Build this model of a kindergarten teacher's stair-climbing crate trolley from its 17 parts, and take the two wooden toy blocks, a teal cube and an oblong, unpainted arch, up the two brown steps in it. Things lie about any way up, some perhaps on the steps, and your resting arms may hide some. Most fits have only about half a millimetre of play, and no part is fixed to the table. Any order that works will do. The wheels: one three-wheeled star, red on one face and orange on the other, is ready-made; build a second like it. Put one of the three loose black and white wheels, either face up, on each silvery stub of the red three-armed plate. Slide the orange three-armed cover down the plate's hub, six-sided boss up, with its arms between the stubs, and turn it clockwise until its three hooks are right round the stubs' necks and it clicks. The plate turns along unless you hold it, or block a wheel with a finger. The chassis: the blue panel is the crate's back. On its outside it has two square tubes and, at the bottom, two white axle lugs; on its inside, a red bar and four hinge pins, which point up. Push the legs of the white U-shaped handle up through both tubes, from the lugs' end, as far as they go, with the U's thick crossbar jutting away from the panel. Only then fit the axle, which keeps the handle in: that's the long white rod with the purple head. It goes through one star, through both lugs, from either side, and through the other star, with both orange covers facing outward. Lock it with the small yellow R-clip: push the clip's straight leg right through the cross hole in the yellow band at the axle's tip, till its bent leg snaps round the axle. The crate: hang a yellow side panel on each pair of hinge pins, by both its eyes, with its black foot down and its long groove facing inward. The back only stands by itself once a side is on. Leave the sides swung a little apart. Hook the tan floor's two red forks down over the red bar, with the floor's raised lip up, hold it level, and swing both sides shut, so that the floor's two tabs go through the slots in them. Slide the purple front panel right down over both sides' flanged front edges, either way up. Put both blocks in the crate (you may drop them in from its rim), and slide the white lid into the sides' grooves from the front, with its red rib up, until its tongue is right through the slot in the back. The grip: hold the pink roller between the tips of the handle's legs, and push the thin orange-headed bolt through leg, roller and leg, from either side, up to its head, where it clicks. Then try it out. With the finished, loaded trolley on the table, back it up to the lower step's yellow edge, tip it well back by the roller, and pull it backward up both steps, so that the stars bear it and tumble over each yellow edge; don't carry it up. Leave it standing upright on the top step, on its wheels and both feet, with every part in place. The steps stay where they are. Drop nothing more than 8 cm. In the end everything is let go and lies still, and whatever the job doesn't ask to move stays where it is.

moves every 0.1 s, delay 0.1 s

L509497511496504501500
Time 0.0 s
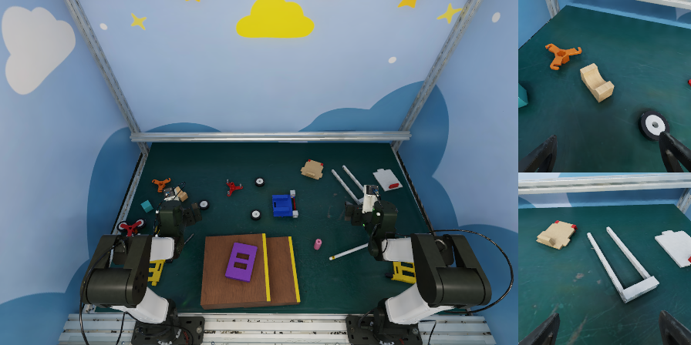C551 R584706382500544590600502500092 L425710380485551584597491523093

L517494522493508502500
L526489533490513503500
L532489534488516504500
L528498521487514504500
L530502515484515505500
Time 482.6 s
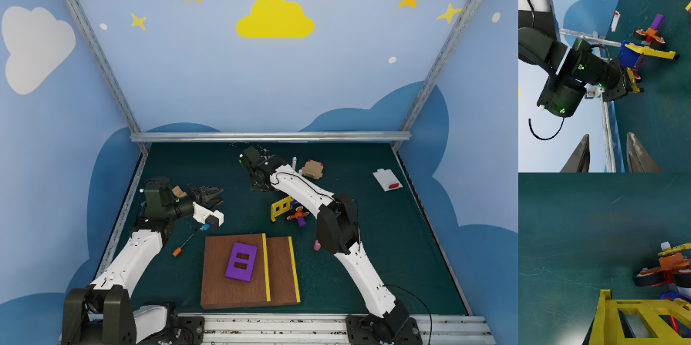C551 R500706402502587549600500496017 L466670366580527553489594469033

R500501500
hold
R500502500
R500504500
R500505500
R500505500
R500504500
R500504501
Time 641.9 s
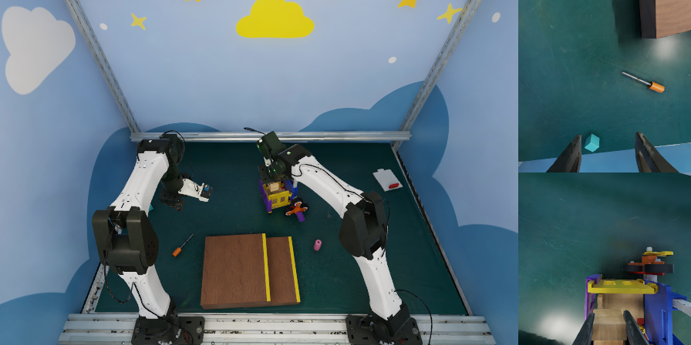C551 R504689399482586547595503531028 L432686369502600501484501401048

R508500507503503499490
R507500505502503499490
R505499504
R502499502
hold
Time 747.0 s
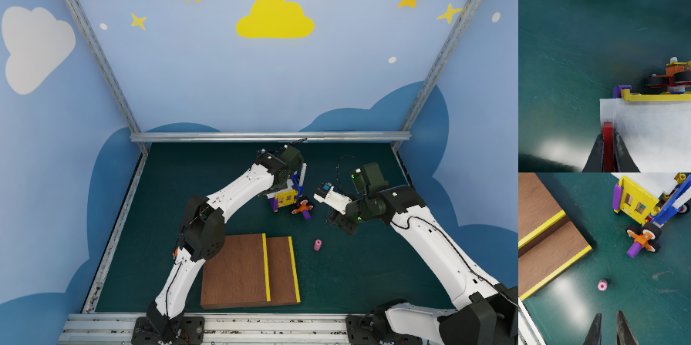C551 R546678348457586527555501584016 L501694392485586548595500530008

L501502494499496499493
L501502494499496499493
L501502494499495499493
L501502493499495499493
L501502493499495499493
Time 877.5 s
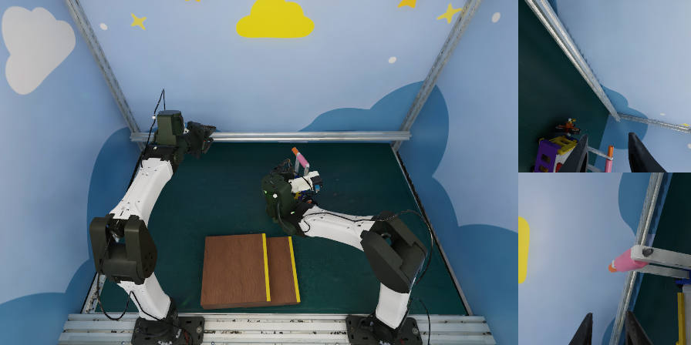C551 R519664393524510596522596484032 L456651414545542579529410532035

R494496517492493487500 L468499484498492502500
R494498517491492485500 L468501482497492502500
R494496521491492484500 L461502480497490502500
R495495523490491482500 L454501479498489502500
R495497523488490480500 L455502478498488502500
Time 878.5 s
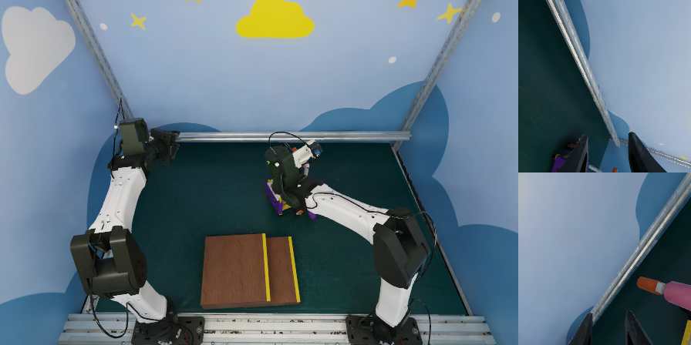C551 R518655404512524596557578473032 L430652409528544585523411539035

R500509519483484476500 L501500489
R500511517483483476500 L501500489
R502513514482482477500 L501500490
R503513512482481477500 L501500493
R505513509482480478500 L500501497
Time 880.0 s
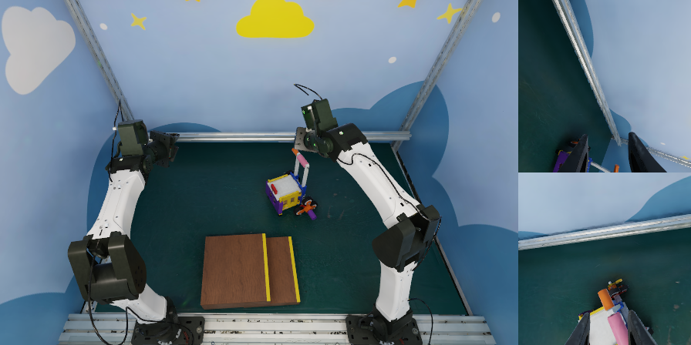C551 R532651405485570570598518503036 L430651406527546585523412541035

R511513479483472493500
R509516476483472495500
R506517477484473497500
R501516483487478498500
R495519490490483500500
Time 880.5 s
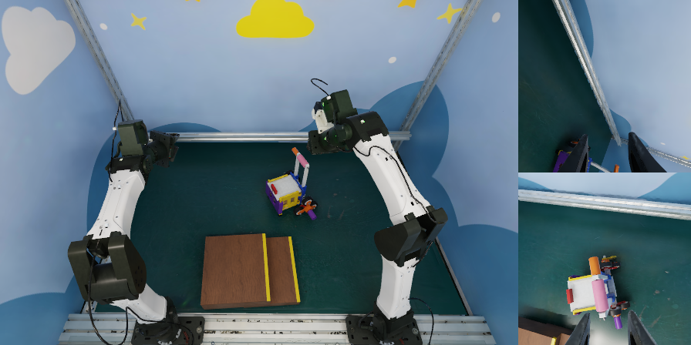C551 R537652397474581553596513526036 L430651406527546585523412541035

R493521496493487501500
R493521500494490502500
R494522503495492502500
R495517505496494502500
R495517507497494502500
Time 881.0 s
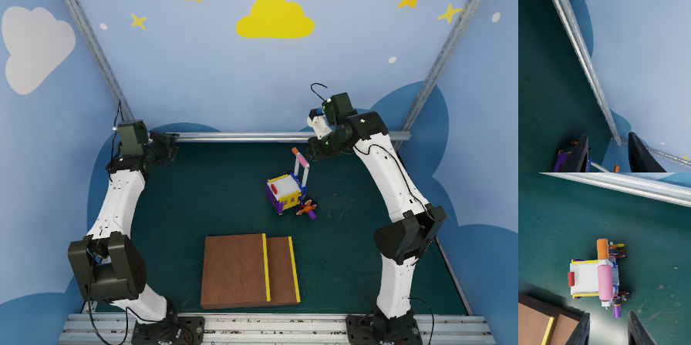C551 R536656394470585544592514536036 L430651406527546585523412541035

R495515508498494503500
R495516508497495503500
R496513508498496503500
R496509509499497503500
R497509509499498503500
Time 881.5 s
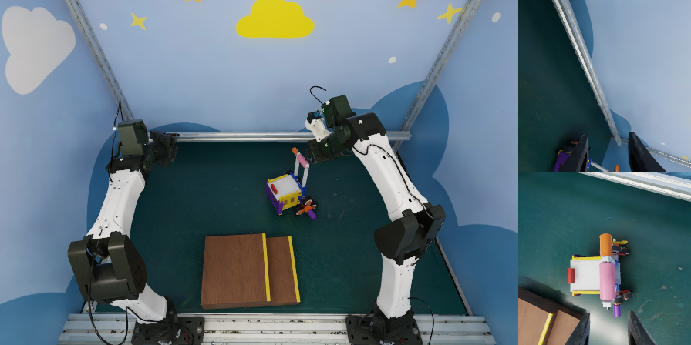C551 R535659393468585541591515539036 L430651406527546585523412541035

R497509509499498503500
R497509509499498503500
R497509508
R498508505
R498504502
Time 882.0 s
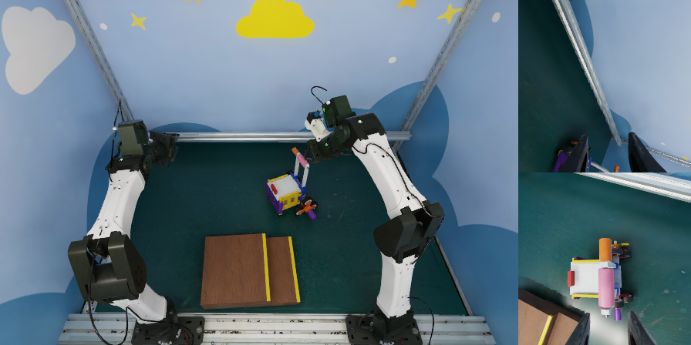C551 R535661396465585540590517541036 L430652406527546585523412541035

hold
hold
hold
hold
R497505502
R493511504
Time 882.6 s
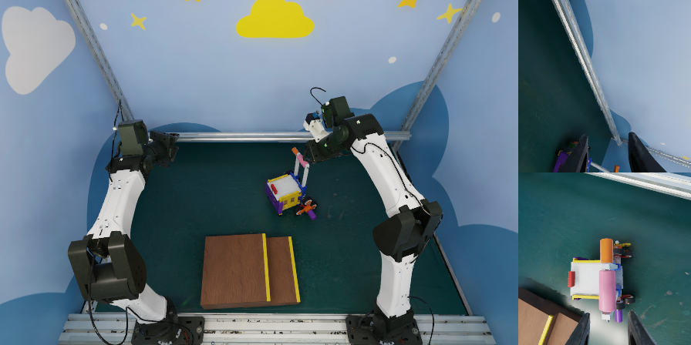C551 R534661396464585540589518541036 L430652406527546585523412541035

R491516506
R491516507
R491512507
R491511506
R491511504
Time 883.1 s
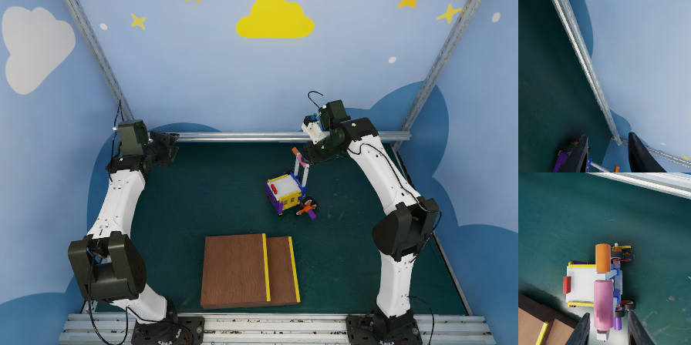C551 R533666399464584540589518541036 L430652406527546585523412541035

R492511503
R492511502
R492511502
R493510502
R494508501
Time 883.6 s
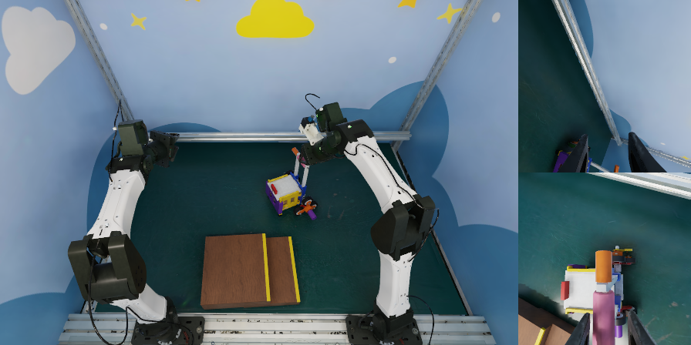C551 R532669400464584540589518542036 L430652406527546585523412541035

R495506500
R496505499
R496505498
R497505498
R499503499
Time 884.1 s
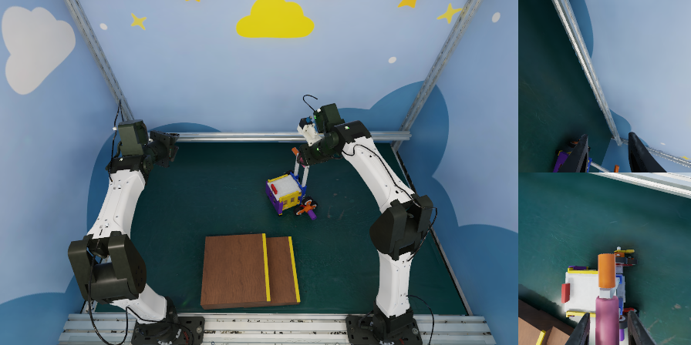C551 R530670400464584540589518542036 L430652406527546585523412541035

hold
hold
hold
hold
R500499500500500500486
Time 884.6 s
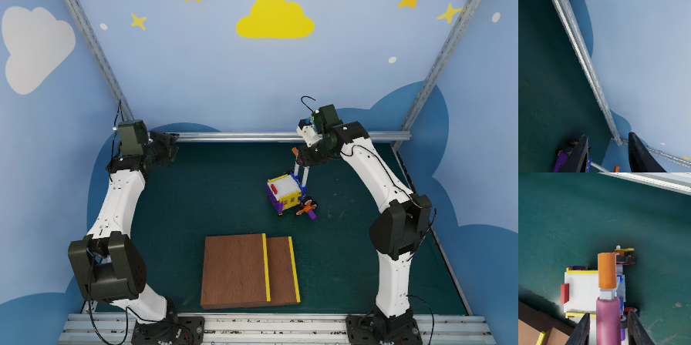C551 R530671400465585540590518541036 L430652406527546585523412541035

R500499500500500500486
R500500500500500500492
hold
hold
hold
R500500500500500500476
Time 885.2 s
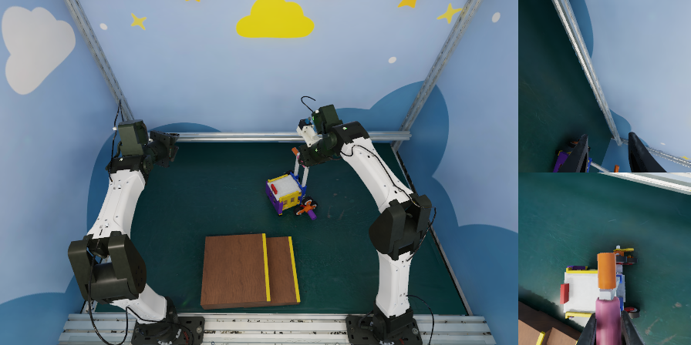C551 R530671400465585540590518541024 L430652406527546585523412541035

R500500500500500500476
R500500500500500500480
R500500500500500500481
R500500500500500500481
hold
R500500500500506500490
R501499500500511500490
R501499500500518500490
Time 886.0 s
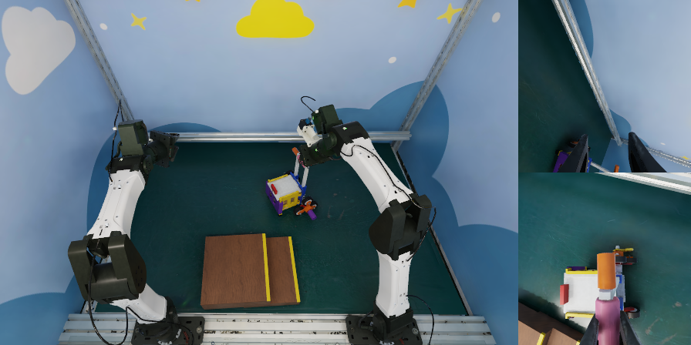C551 R530671401466585541591518537020 L430652406527546585523412541035

R503499499499522500490
R505500499499527500490
R507500499499530500490
R510500499500532500490
R512500499499533499490
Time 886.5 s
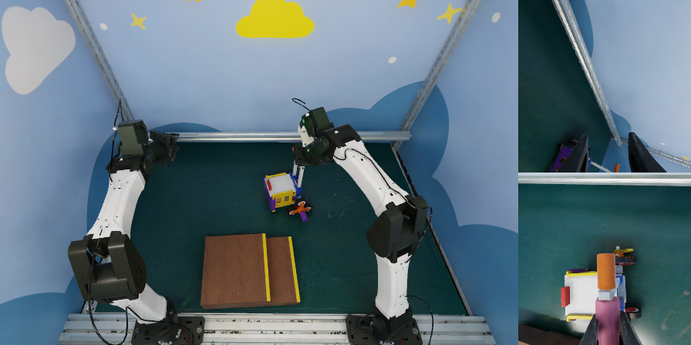C551 R528671401475585547597519516020 L430652406527546585523412541035

R514500499499534499490
R516500499499535499490
R522500499499534498490
R527500497499533498490
R537500493499530497490
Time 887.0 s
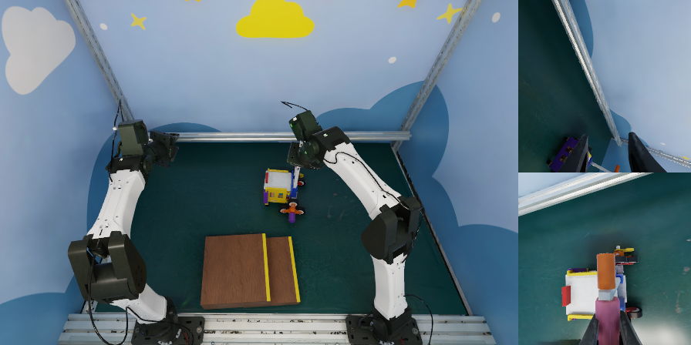C551 R528671400491585553596521482020 L430652406527546585523412541035

R545500489499528497490
R550501484498527496490
R554501479498528496490
R554501476497529496490
R552500473497529496490
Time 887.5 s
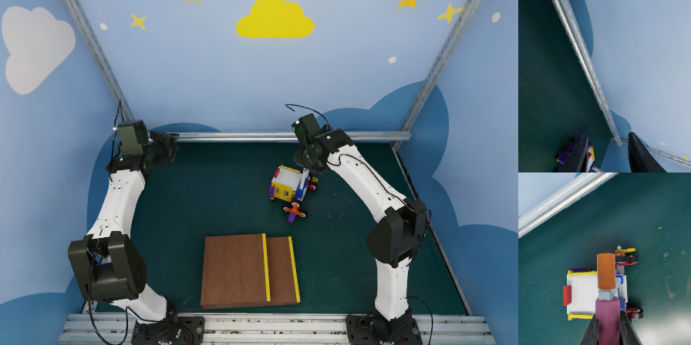C551 R539671397507584554585523453020 L430652406527546585523412541035

R550501470496530496490
R549501467496531496490
R547501463496531496490
R545501460495532496490
R537501466495524495490
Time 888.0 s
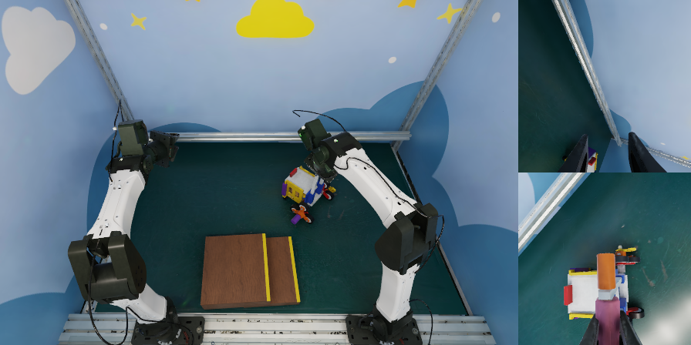C551 R549671389523584549566523429020 L430652406527546585523412541035

R533500467496523496490
R530500468496521496490
R529500467496520496490
R524500471496515496490
R523500472498513497490
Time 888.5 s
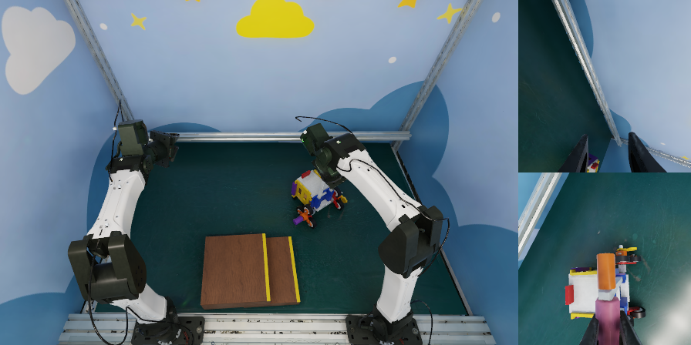C551 R555671384532584543548525416020 L430652406527546585523412541035

R521500473499512497490
R520500474501512498490
R517500479500510498490
R515500480502509499490
R514500481504509500490
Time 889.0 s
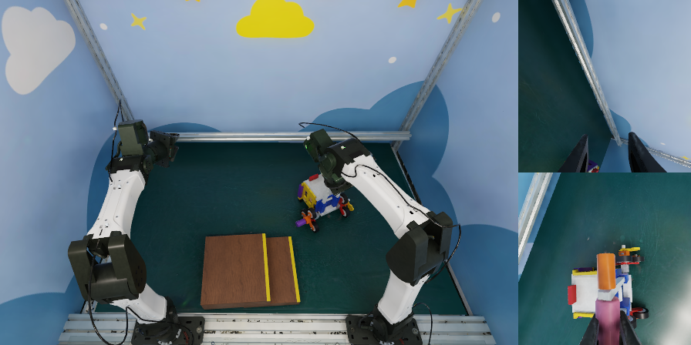C551 R558671379535583543538529412020 L430652406527546585523412541035

R514500480506510501490
R512499483504508500490
R511500486502506499490
R509500490500503498490
R509500491499502497490
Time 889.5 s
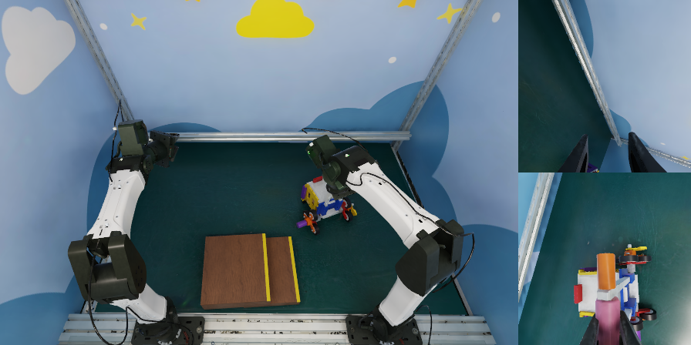C551 R560671376535581546532536412020 L430652406527546585523412541035

R509500491498502497490
R509500490498502497490
R508500491498502497490
R508500492498502497490
R506499494498501497490
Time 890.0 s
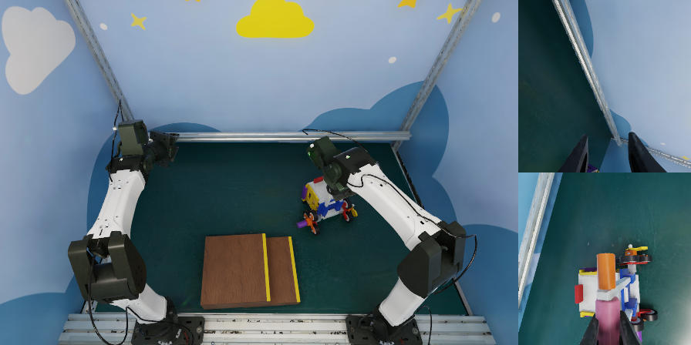C551 R560671375536581546530537412020 L430652406527546585523412541035

R505499495
R504499497
R504499498
R502499500
hold
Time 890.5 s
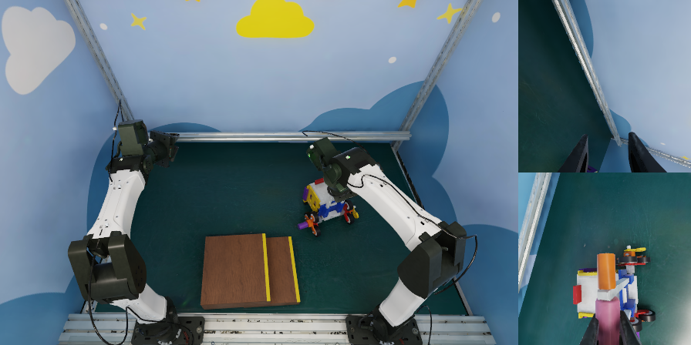C551 R561671373538581545530535411020 L430652406527546585523412541035

hold
hold
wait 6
R500499501501500500522
R500499501501500500522
R500499501501500500518
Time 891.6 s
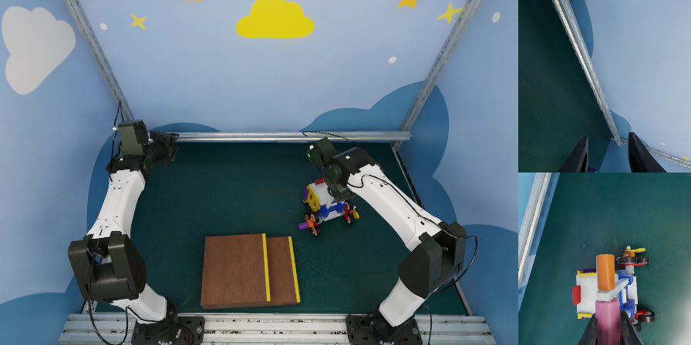C551 R562670373539581544531534411030 L430652406527546585523412541035

R497500502
R497500502
R497501502
R495497500
R493494497500500502500
R490486492
R487478488
R484472485
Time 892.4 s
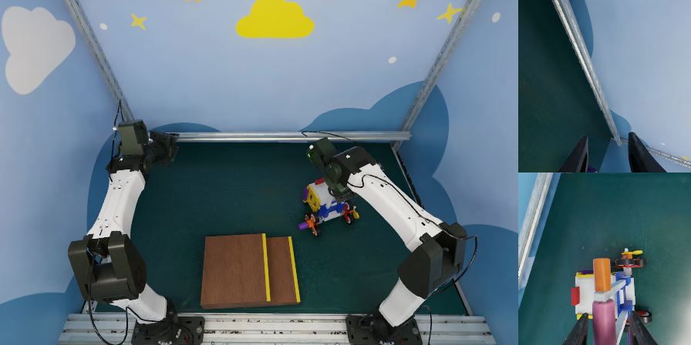C551 R561668372539580544531534411040 L430652406527546585523412541035

R485472481
R490475477497495499500
R494479474496489497500
R500486477493483494500
R504486482492479494500
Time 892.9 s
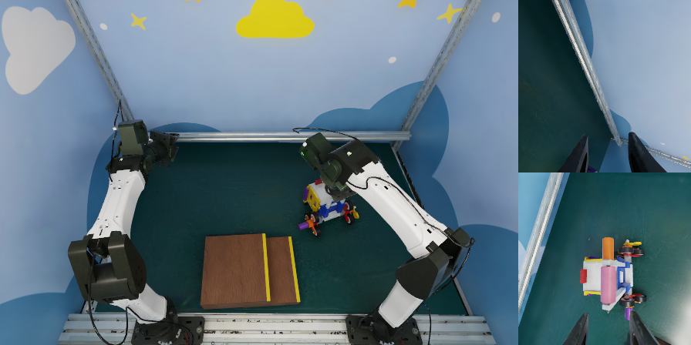C551 R555657365535581547538534414040 L430652406527546585523412541035

R505490487490476493500
R502497490487475493500
R501501492485474493500
R500502493485474494500
R499501493486473495500
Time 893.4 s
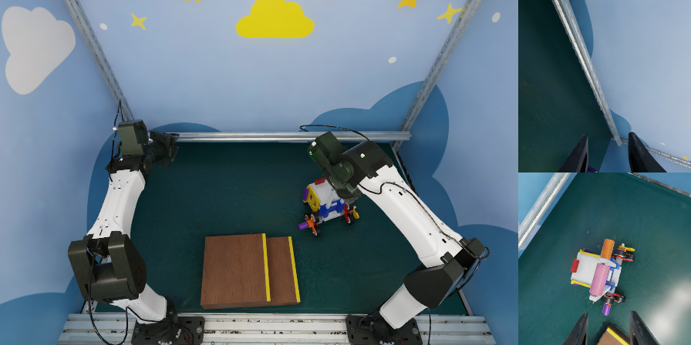C551 R557655363532582547561520423040 L430652406527546585523412541035

R498499494487472496500
R498498494488472497500
R499497495488472497500
R498497495489471497500
R497497496489471498500
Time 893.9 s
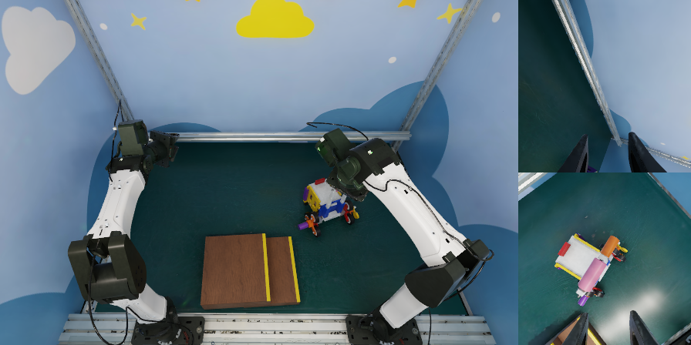C551 R559656362526587542582502443040 L430652406527546585523412541035

R496497496490470499500
R496496496491470499500
R496495497491470500500
R495495497492470500500
R495494498493470500500
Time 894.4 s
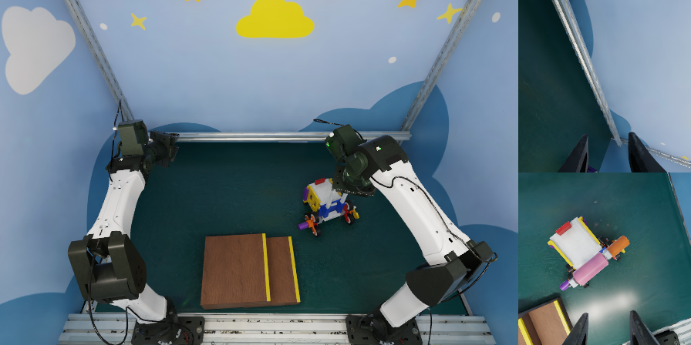C551 R561657362519591537597490476040 L430652406527546585523412541035

R495496498493470500500
R495495498493469501500
R495495499494469502500
R494495499495469502500
R493496499495469502500
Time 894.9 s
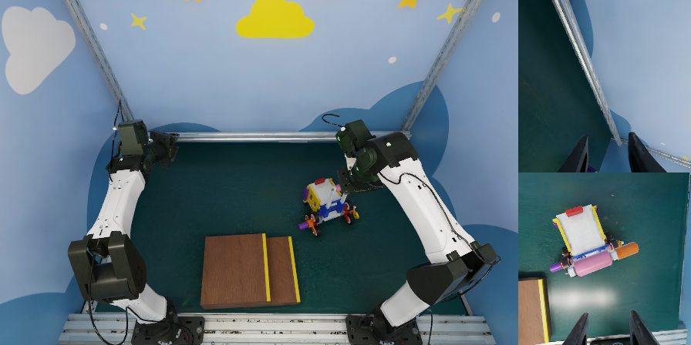C551 R562657362511594533598485510040 L430652406527546585523412541035

R492495500496468502500
R492495501497468503500
R492495501497468503500
R492496501497468503500
R492495502498468503500
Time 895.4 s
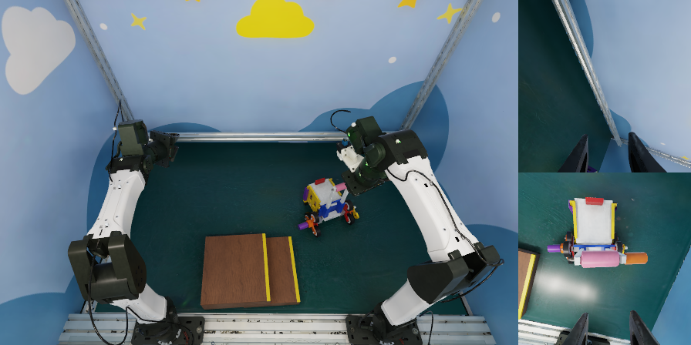C551 R563657362503595531589483543040 L430652406527546585523412541035

R492497502498468503500
R491498503499468503500
R491499503499468504500
R490498504500467504500
R490498505500467504500
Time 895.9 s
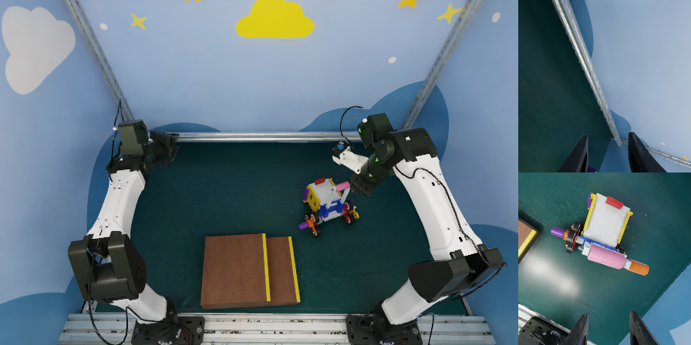C551 R564656363496596529571482569040 L430652406527546585523412541035

R489497505501467504500
R490498504502468505500
R490498504502468505500
R490497504503468505500
R489497505504468505500
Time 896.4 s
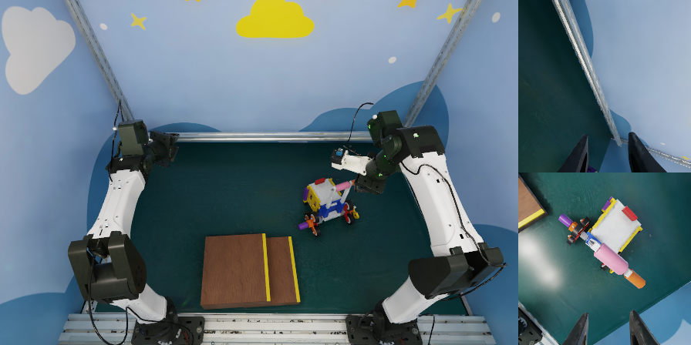C551 R566656364487595527539480590040 L430652406527546585523412541035

R489497505504468506500
R489497506505468506500
R489497507506468506500
R488498508506468506500
R487498509507468506500
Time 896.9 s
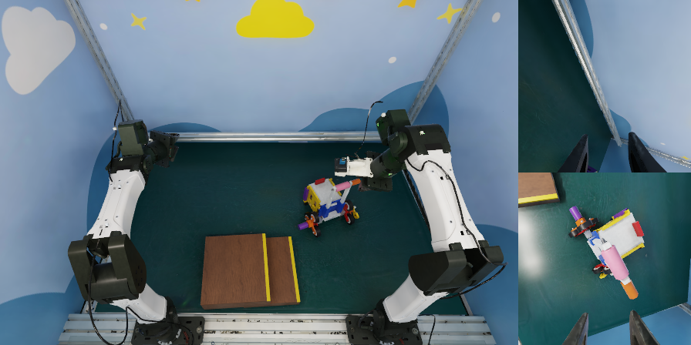C551 R566656365479595525506476597040 L430652406527546585523412541035

R487500510508468506500
R487501511508469507500
R485503510506474507500
R484506510504480507500
R483507509502485507500
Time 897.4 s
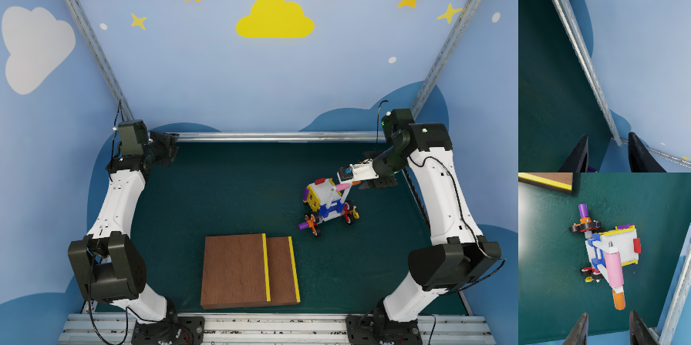C551 R566657368472593524476469592040 L430652406527546585523412541035

R484507507501488507500
R484509506500489507500
R484511506499490507500
R485508505499492507500
R486506504498494508500
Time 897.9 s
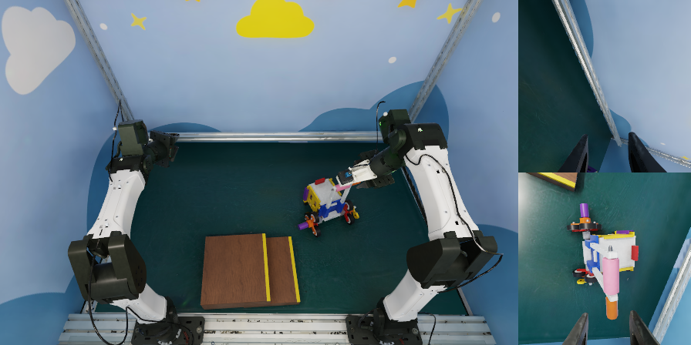C551 R565659369471593523468468589040 L430652406527546585523412541035

R487504502498496508500
R487503501498496508500
R487502501498497508500
R487503501498497508500
R489502501498498507500
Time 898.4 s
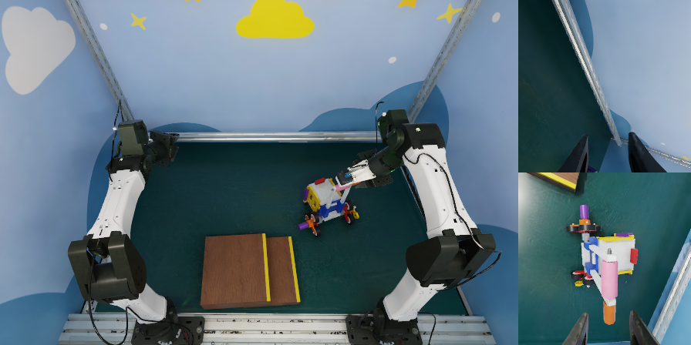C551 R564660370468592522466467588040 L430652406527546585523412541035

R492501500499498505500
R495500500499499503500
R497499499
hold
hold
